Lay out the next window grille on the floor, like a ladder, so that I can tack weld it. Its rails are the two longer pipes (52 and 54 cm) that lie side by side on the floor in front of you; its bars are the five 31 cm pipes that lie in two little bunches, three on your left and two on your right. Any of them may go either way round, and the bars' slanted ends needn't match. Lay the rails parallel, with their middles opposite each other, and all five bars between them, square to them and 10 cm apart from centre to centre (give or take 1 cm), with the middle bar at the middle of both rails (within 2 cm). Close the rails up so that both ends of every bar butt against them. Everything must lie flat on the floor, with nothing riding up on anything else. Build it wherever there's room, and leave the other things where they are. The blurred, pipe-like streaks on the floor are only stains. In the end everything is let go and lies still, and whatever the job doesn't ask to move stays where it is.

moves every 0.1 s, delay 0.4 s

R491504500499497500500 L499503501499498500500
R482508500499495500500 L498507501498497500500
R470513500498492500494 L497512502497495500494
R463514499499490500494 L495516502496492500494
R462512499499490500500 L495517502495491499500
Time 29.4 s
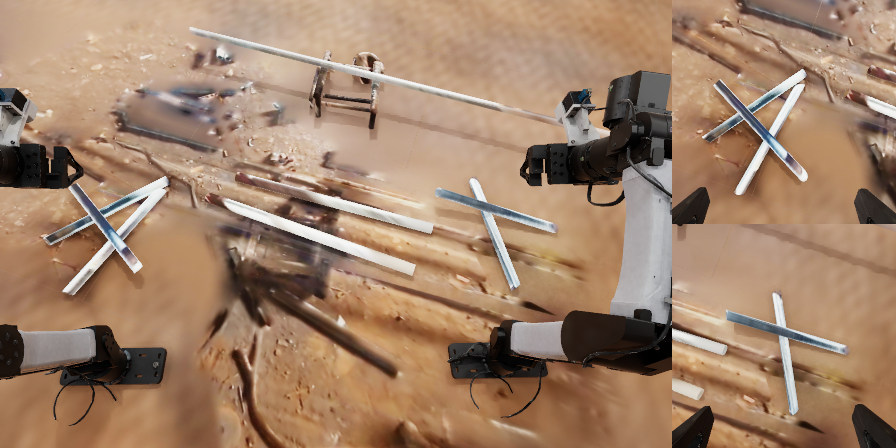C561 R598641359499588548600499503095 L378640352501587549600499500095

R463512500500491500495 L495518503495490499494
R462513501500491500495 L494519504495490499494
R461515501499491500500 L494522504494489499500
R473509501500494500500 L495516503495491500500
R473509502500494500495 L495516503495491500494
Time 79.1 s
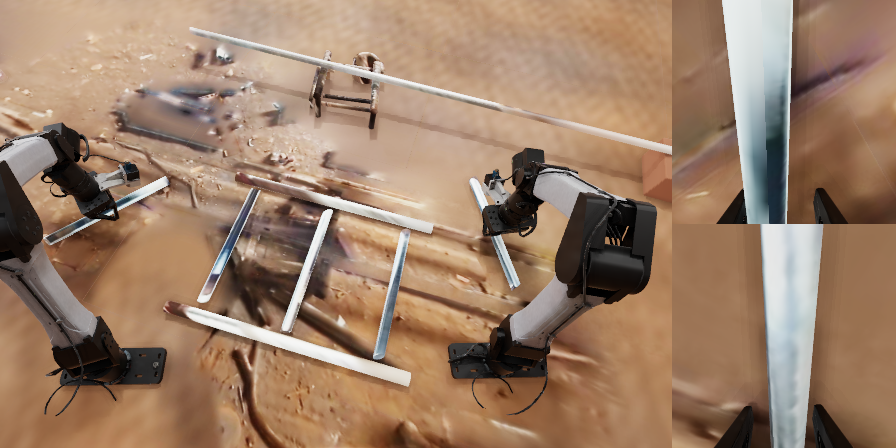C561 R600712363498600507598501518042 L363712373508600502558497419042

R501509500499500500480 L501512500500500499480
R501509500499500500480 L501512500500500499480
R501509500499500499480 L501512500500500499480
R501500500 L501503500
R501492500 L501493500
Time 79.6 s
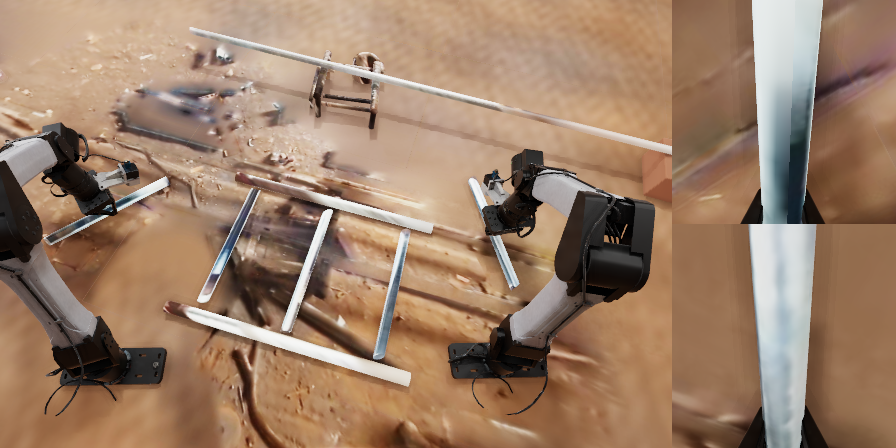C561 R600713364497600509598501517021 L362713375507600505558500419022

R501473500 L502473500
R501455501 L502453500
R490441497501502499490 L516440498501497500490
R479434494502503499490 L530433497503494501490
R467449485501505499490 L542445490503491501490
R461467480499506499490 L549457490503491501490
R461482478498508499490 L547471489503489501490
R477489484498508498490 L530482490502489501490
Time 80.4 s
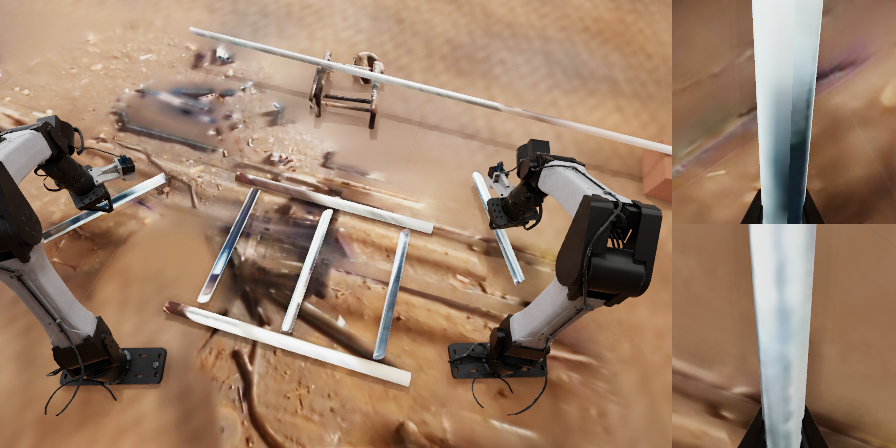C561 R599703364497600508599501516022 L363706374508600502559497420022

R478492485499508498490 L529486492503488501490
R475493485501508498490 L532485494504488502490
R468493483502508497490 L538484494506487502490
R475492488502506498490 L530483500507490503490
R476492490503508498490 L528483501508489503490
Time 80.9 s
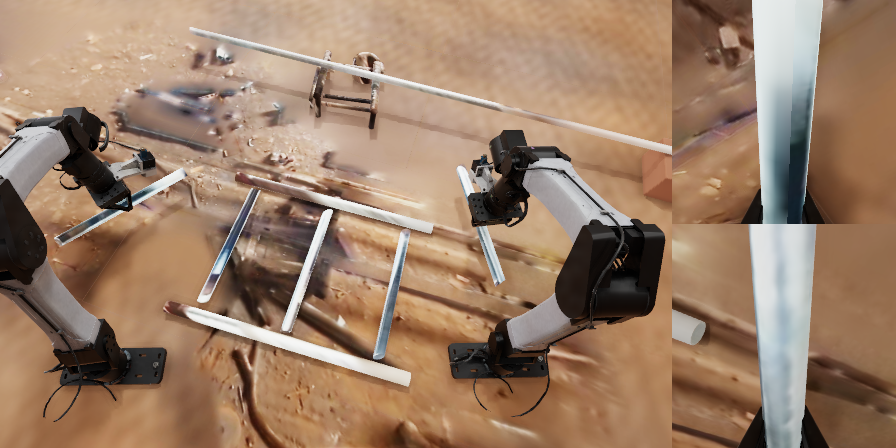C561 R584694359496600507599503512022 L381697368508600500564495423022

R475493489503509498490 L530485501508488503490
R468494486503509498490 L536486497507487503490
R475493491503507499490 L529485500507490502490
R476493492503508499490 L529485501508489502490
R474493491503509499490 L530486501508488502490
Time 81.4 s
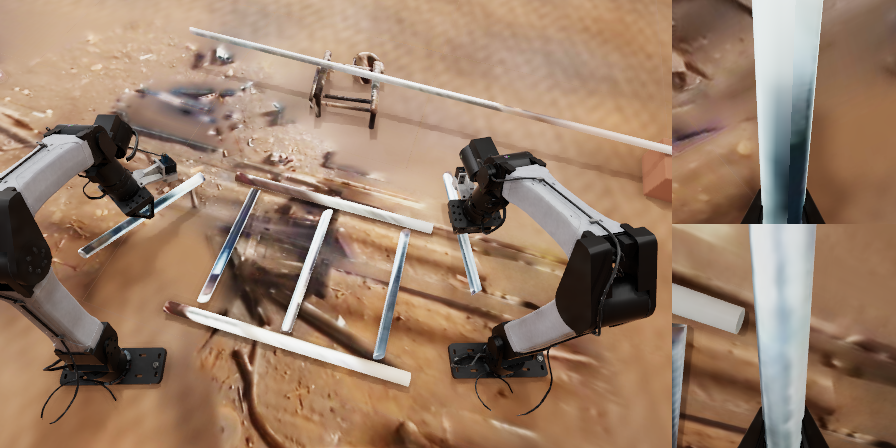C561 R572695353498600506600501505022 L395697363507600499572494431022

R466494488503509498490 L536486498508487502490
R474494491503507499490 L529485501508490501490
R476494494503508498490 L529485501508488501490
R473494495503509498490 L531485501508487501490
R466495493504509498490 L538486498508486501490
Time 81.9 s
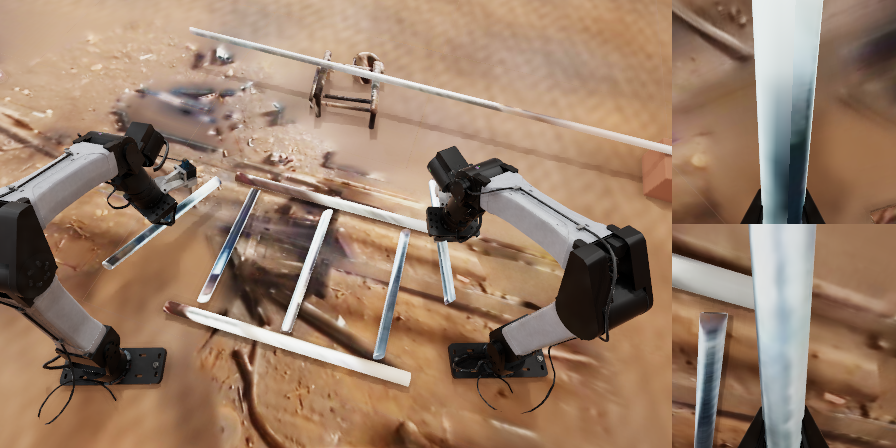C561 R560695348498600506600502500022 L407698359505600499577495436022

R472493496504507499490 L531486500508490500490
R473492497504508499490 L530486502508489500490
R470492497505509499490 L532487502508487500490
R463493494505509499490 L540487501508486500490
R472493495504506499490 L534487504508490499490
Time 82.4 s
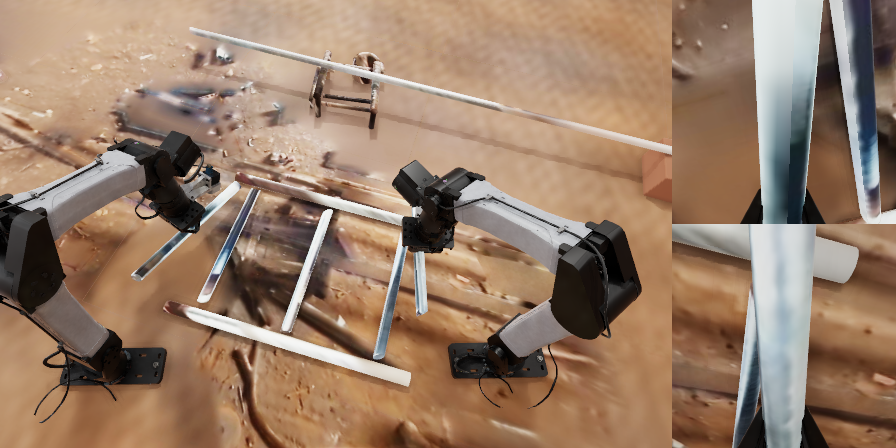C561 R547696342499600505600501494022 L422698354503600499582497442022

R473493497504508499490 L534488507508489499490
R471492497504508499490 L536489506507487499490
R465493494504508498490 L543490504507487500490
R462495489504507499490 L549491500507487499490
R464496489504508498490 L548492499507487499490
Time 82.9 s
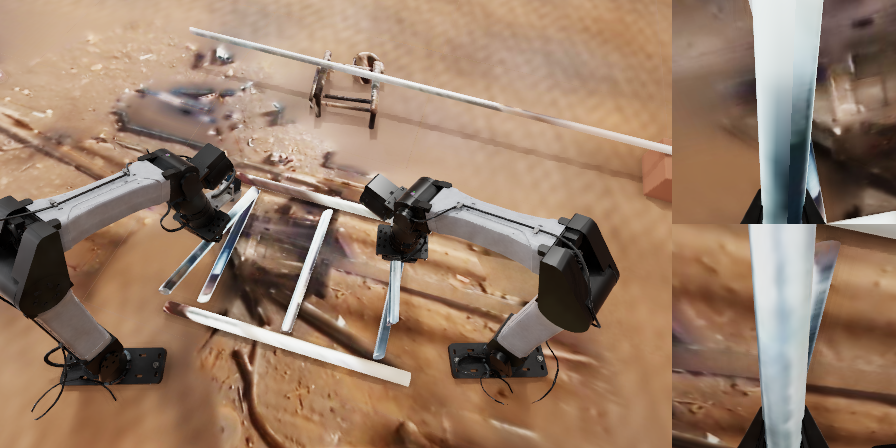C561 R535696338500600505599501487022 L434697349503600500586498449022

R473496493504508498490 L536491502506487500490
R476497496504508498490 L532493504507487500490
R480499498504507498490 L527494504507488500490
R482499498504505498490 L525495504507490500490
R487498499504503498490 L520493506506493499490
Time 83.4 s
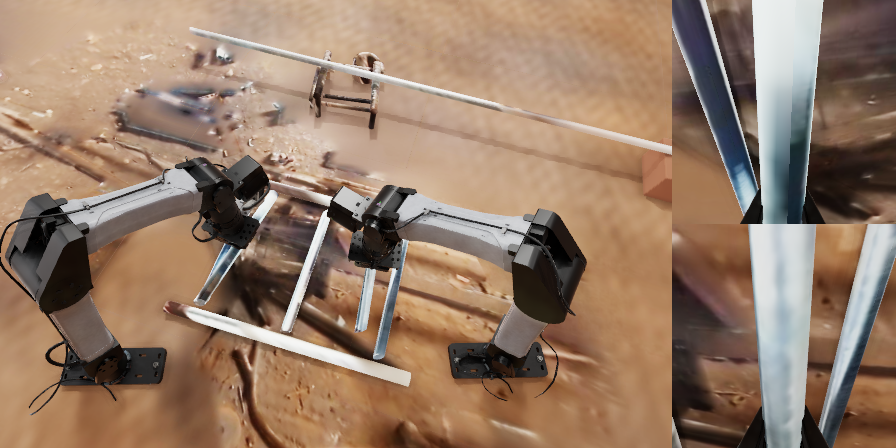C561 R520697334500600505598501480022 L450699345502600501591498458022

R491499501504502498490 L516495509507494499490
R493500503505502499490 L513496510507495499490
R493502504505501499490 L514497510507495499490
R492502504505501499490 L515498509507496498490
R493502504505500499490 L514496510508497498490
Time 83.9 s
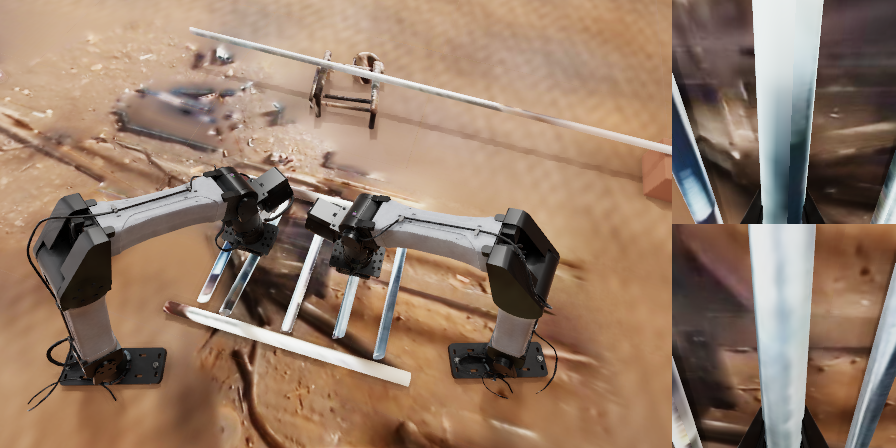C561 R513700331502600504596499474022 L459701342500600501594500467022

R495502504505500499490 L512495511508498498490
R496502505505499500490 L509497511507498498490
R497504505505499499490 L507500510507498499490
R499504505504499499490 L506499509507498499490
R500502504504499498490 L505498508506498500490
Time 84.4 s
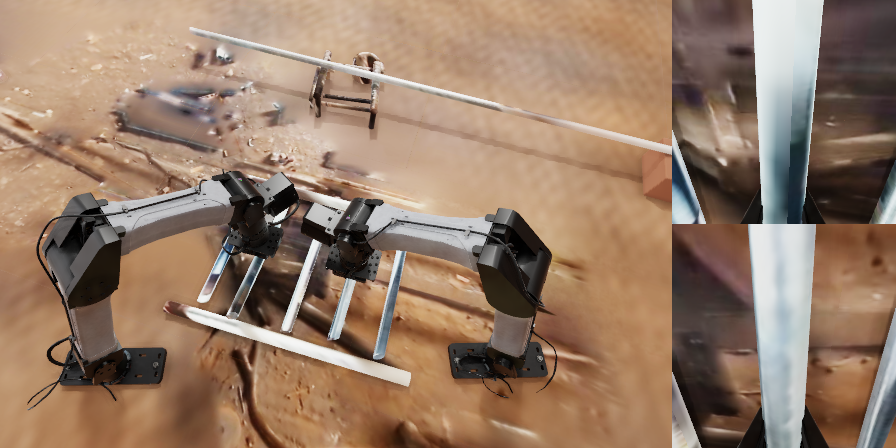C561 R512702330503600504596499472022 L461704342500600501595500470022

R501500504504499498490 L504497508506499500490
R501499504504499498490 L504496508506499500490
R501499504504499498490 L504495508506499500490
R501499503504499498490 L504495507506499500490
R501499503504499498490 L504494507506499500490
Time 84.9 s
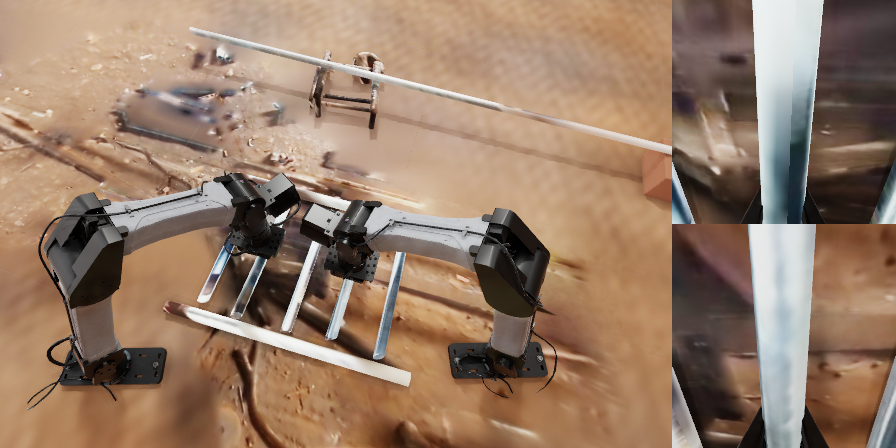C561 R511704331501600505596500471022 L462705343501600502596499471022

R501499503503499498490 L504494507506499500490
R501499502503499498490 L503495507506499500490
R501499502503499498490 L504494507506499500490
R501499502503499498490 L504495507506499500490
R500499502503499498490 L504494507506499500490
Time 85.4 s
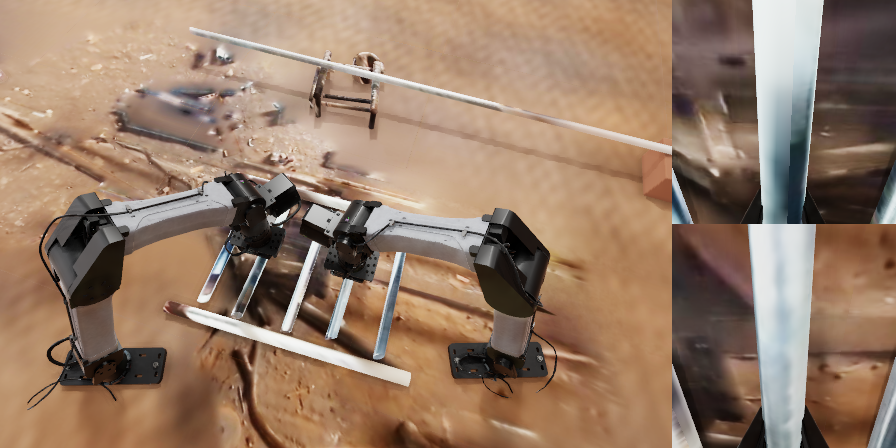C561 R511703331501600506596500471022 L462705343501600502596499471022

R500499502503499498490 L503494507506499500490
R500499502503499498490 L503494507506499500490
L503494507506499500490
R500499502 L504494507506499500490
R500499502 L503494507506499500490
R500499501 L503494506505499500490
R500498502 L503494505504499500490
R500498502 L503494505504499500490
R500498502 L503494505504499500490
R500504501 L503498505504499500490
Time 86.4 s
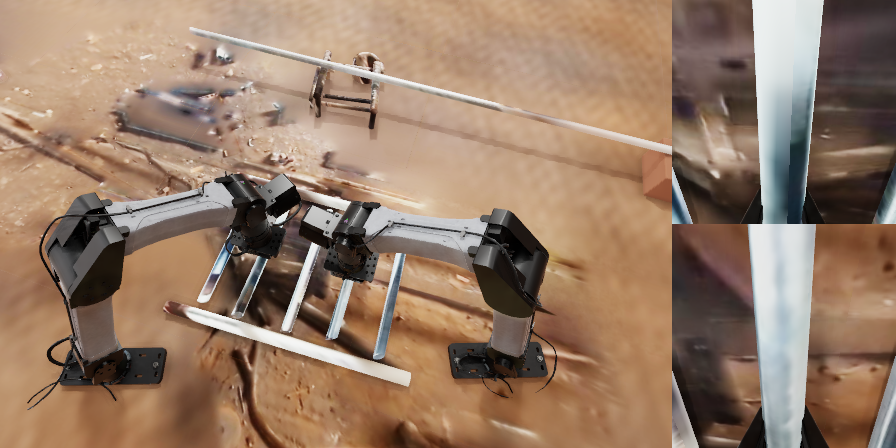C561 R511704331503600507596500472022 L462705343501600503596500471022

R500509501 L502502505504499500490
R500509500 L502502505504499500490
R500511500 L502504504504499500490
R499510501 L503504505504499500490
R499510501 L503505505504499500490
R500510501 L503505505504499500490
R500507501 L503503505504499500490
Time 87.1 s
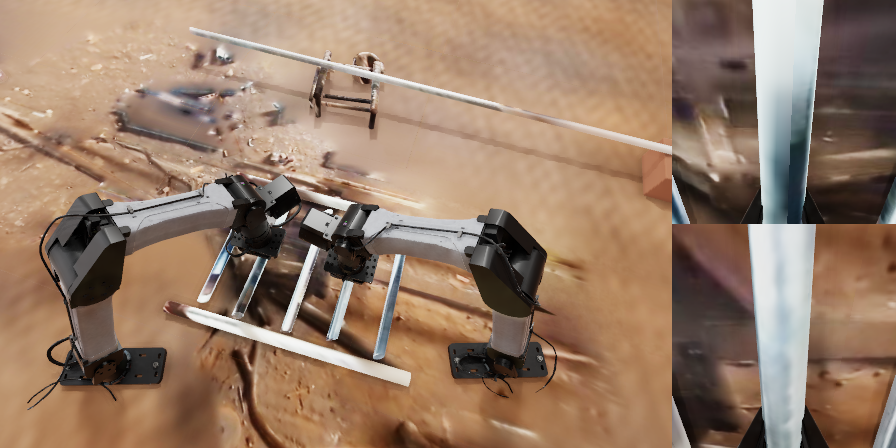C561 R511706331503600508596499472022 L462706343501600504596500471022

R499507501 L503503505504499500490
R499508501 L504503505504499499490
R500508500 L503503505504499500490
R500506500 L503501505503499500490
R500503501 L504499505503499500490
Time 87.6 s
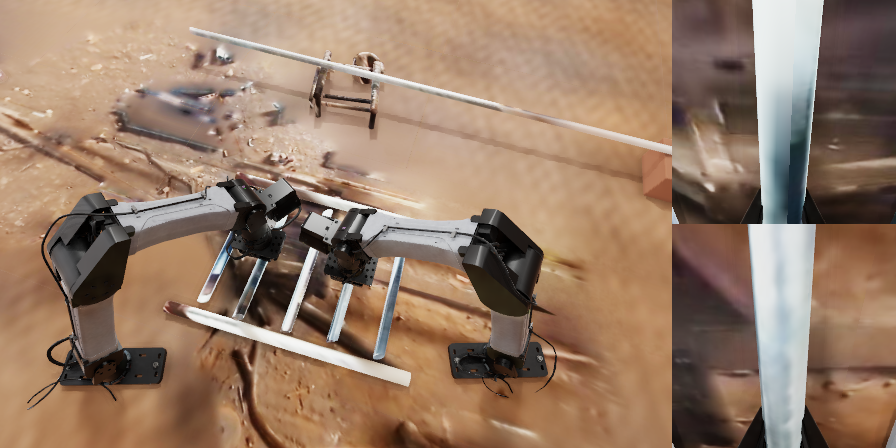C561 R511709331503600508596499472022 L461709343501600504596500471022

L504498505504499500490
L504497505504499500490
L504496505504500499490
L503496505504500500490
L503496505504500500490
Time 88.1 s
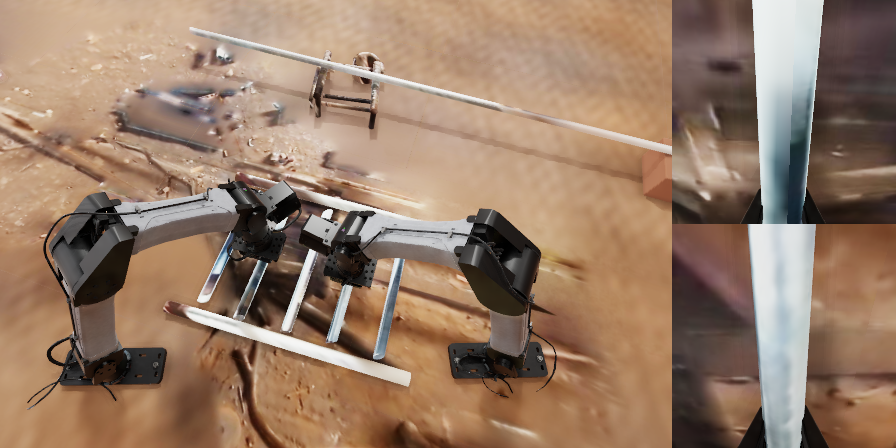C561 R511711331503600508596499472022 L461711343501600504596500471022

L503496505503500500490
L503496505503500500490
L503496505503500500490
L503496505503500500490
L503496505503500500490
L503496504503500500490
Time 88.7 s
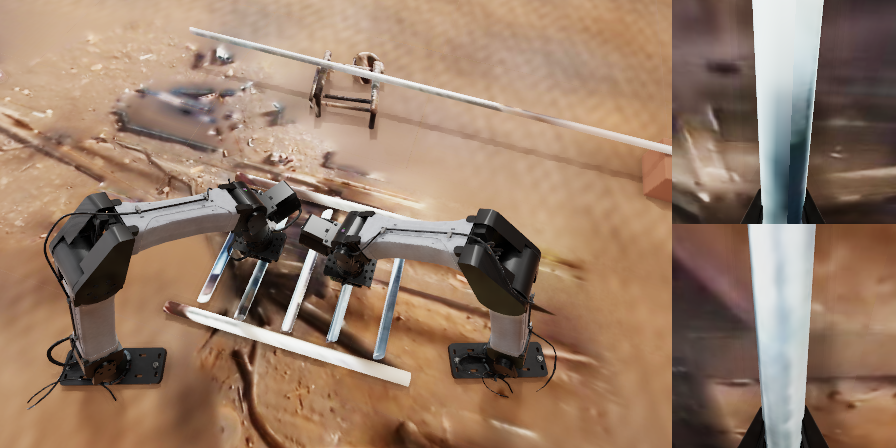C561 R511711331503600509596499472022 L462711343501600504596500471022

L503496504503500499490
L504496503
L504496504
L503496503
L503496503
R500502499 L504498504503499499490
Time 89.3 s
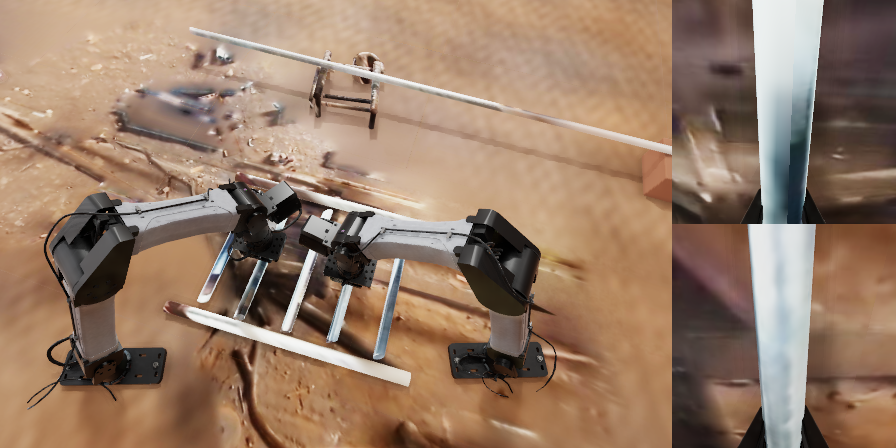C561 R511711331503600509596499472022 L461711344500600505596501471022

R499504498499500501490 L504500504503499499490
R499506497 L505502505504499499490
R499506498 L505503504503499498490
R498504498499500501521 L503503503503499499522
R497502499499500501521 L501503502502499499522
R498501499499500501519 L500503500501499500518
R499502499 L499503499
R499502498 L498503498
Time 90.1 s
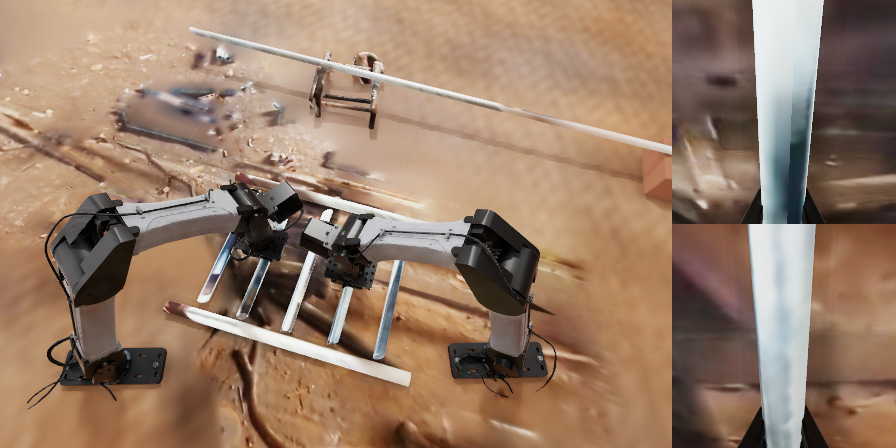C561 R511713331504600509596499473022 L463711345502600508596500471023

R499502498 L498503498
R500502498 L498503498
R500502498 L498493498
R500502498 L498484498
R500502498 L493470495500503501500
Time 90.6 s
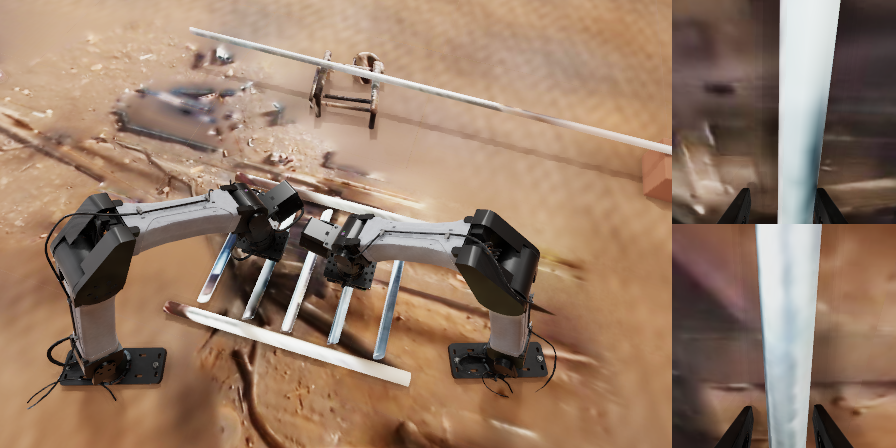C561 R511713331503600509596500473042 L464711346503600509596500471042

R500502498 L491457492501507500500
R500502498 L490456492502508499500
R500492498 L483462487502515498494
R500483498 L477474482502521498494
R499469501499498500500 L472487477501524499493
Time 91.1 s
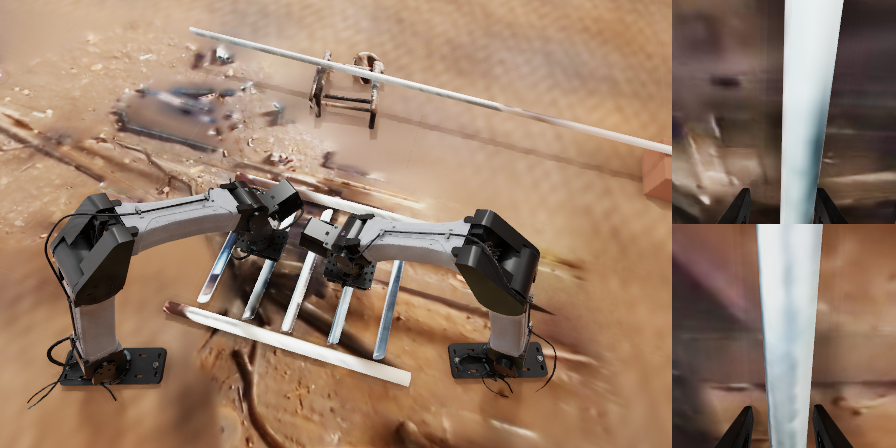C561 R511713331503600509596500473042 L463709345501600508596501471042

R498455505500496500500 L473494477501525499500
R498452506501495501500 L481495483501522498500
R500459514503488500495 L482496484502524496500
R501467522504482499495 L479496483502525495500
R500477530506477498494 L476496480502528495492
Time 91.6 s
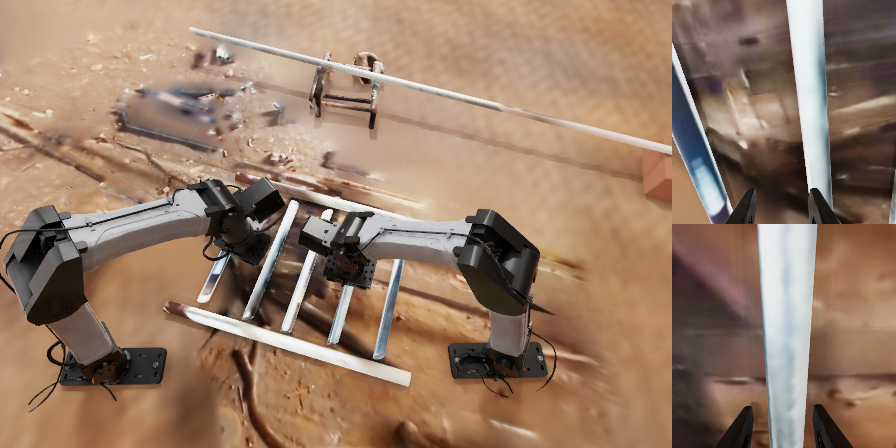C561 R510708331503600509596499473042 L453699337503600509587502451033

R499485537507475499500 L477495479502529495492
R498493538507473498494 L485496478502530495492
R496498538507472498495 L491497475502530495500
R491498540508471500494 L502498471501530495494
R489497541509471502500 L511498467501530495500
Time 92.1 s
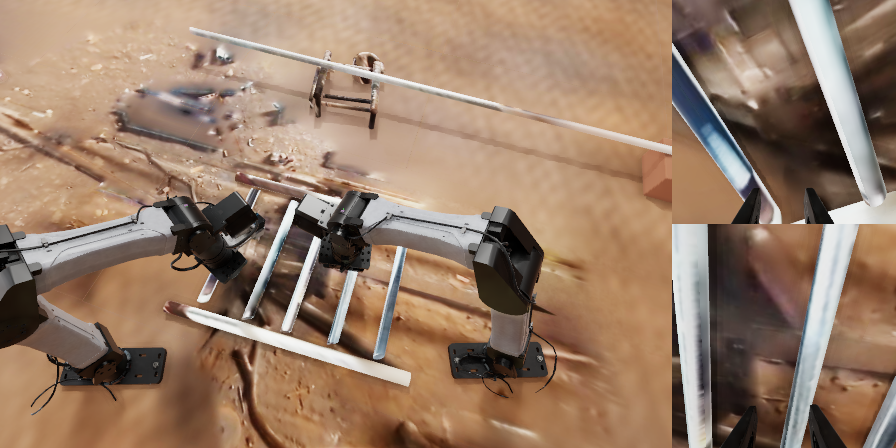C561 R507699337500599513599502490036 L444699330505599509571502430028

R487495541509472504494 L523499463500530494494
R486495541509473504500 L528499462500528494495
R487494533508479504500 L523499472499521495500
R486494532507479505500 L524499473499519495500
R486494532507478505500 L526499471499519495500
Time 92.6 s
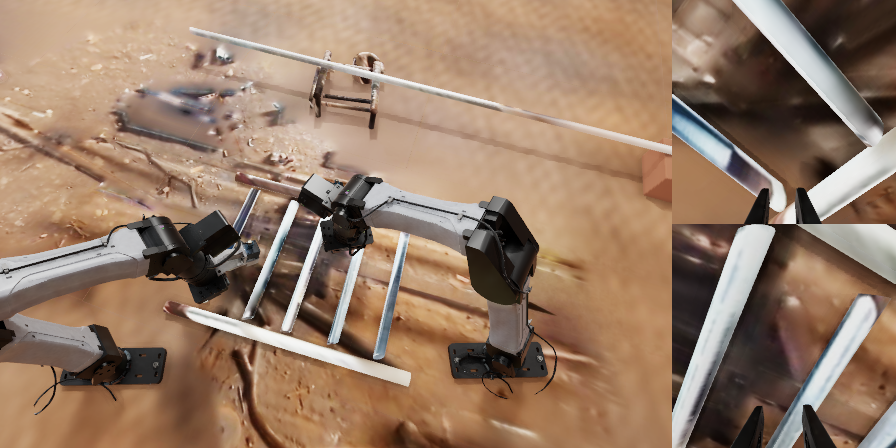C561 R507700349497598518598499521027 L441699320510599508543503410018

R487494529506481505500 L524500474499517496500
R486494531505481506493 L527500472498519496494
R485493531505479507493 L531499472498519496494
R485493528505481507500 L529496476499517495500
R485493531505479507495 L531497473498518494500
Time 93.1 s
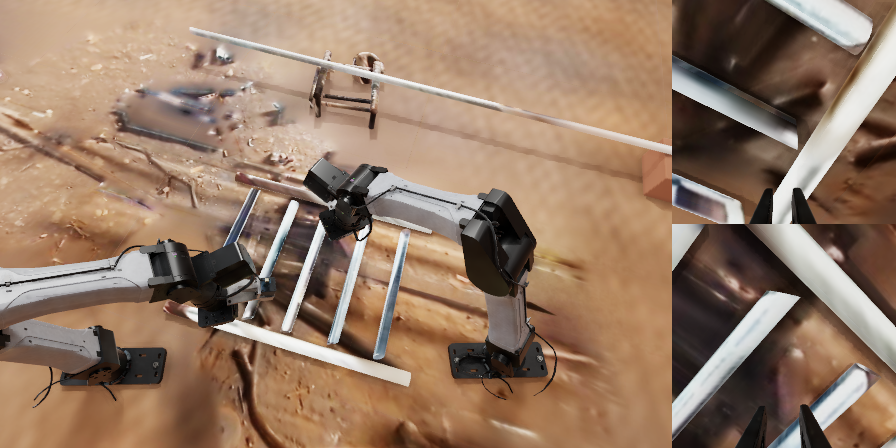C561 R505701360490597523588498548024 L450700306514599504512502401014

R484493533505476508495 L532498472498519494500
R482493538506474509494 L532504471498519495500
R483494539506473510500 L532509470498519495500
R482494538505471510500 L525515479498514495494
R480493536505470511500 L520519486497510495494
